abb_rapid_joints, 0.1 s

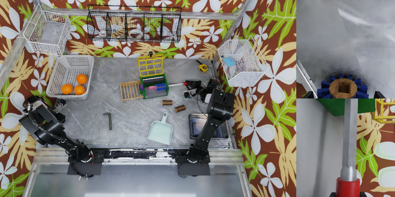R joints -19 119 57 30 -57 -111, 476 -317 69, 70 65 -28, 30 9 95, 24. L joints 47 96 54 -40 4 69, 220 517 28, 16 6 -99, -41 -90 -12, 64. Camera -161 -26 981, 49 -2 -87, 0 -100 2
T_ROB_R: MoveAbsJ [-19.3,119.2,56.6,29.9,-57.5,-110.7], vmax, fine, tool0;
T_ROB_R: g_MoveTo 24.0;
T_ROB_L: MoveAbsJ [46.6,95.5,54.4,-40.1,4.2,69.2], vmax, fine, tool0;
T_ROB_L: g_MoveTo 63.9;

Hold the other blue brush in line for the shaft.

T_ROB_R: g_MoveTo 17.9;
T_ROB_L: MoveAbsJ [46.6,95.5,54.4,-40.0,4.3,69.2], vmax, fine, tool0;
T_ROB_L: g_MoveTo 61.1;
